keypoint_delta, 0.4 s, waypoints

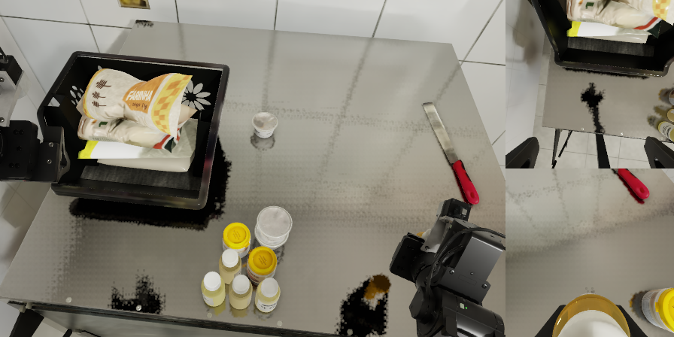R 328 584 249, 31 69 66, 91 0 -42, 41. L -285 394 280, -2 90 44, 100 1 2, 92. Camera 702, 4 81 58, 100 -5 0

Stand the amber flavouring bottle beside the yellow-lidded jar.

R502553464502511487484510497 L500500500
